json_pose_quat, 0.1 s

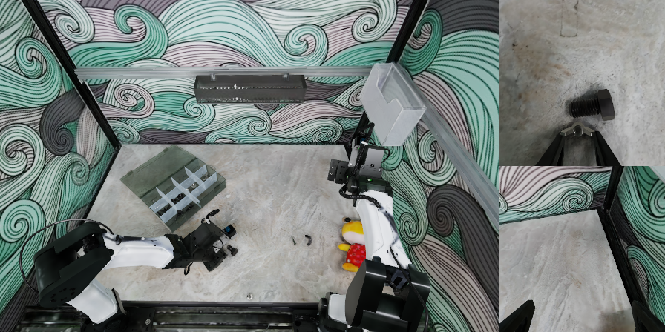R 400 -400 245, 76 -15 -64, -20 -98 0, 92. L 212 22 17, 32 -41 -85, -79 -61 0, 29. Camera -109 -85 866, 64 1 -76, 1 -100 -1
{"right": {"position": [0.400, -0.400, 0.245], "rotation": [0.040, 0.900, -0.090, 0.425], "gripper": 0.092}, "left": {"position": [0.212, 0.022, 0.017], "rotation": [0.119, 0.865, -0.423, 0.242], "gripper": 0.029}}

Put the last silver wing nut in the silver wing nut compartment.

{"left": {"position": [0.215, 0.023, 0.041], "rotation": [0.120, 0.865, -0.423, 0.240], "gripper": 0.000}}
